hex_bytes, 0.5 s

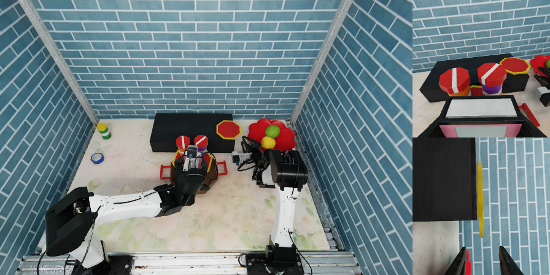R 194 796 640, -48 0 88, 2 -100 1, 36. L -44 660 445, 7 21 97, 99 6 -8, 70. Camera 890, 1 77 64, 100 -1 0

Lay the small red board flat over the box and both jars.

8008008008008008009C36DD7E28208497D9850603
